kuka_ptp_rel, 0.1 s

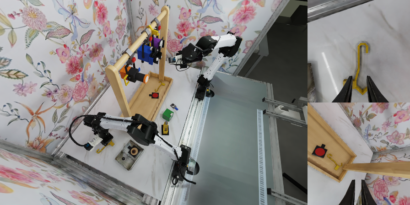R joints 51 66 76 -64 46 -13, 253 -180 318, 81 -12 -57, 39 -60 70, 12. L joints 4 138 118 -63 -18 -69, 489 392 45, 9 32 -94, 96 -28 -1, 28. Camera 92 508 883, 22 -52 -83, -92 -38 -1

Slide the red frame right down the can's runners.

R: PTP_REL {A1 -0.40, A2 1.48, A3 -0.45, A4 -0.31, A5 -0.91, A6 0.44}
R: GRIP(12.5)
L: GRIP(27.0)
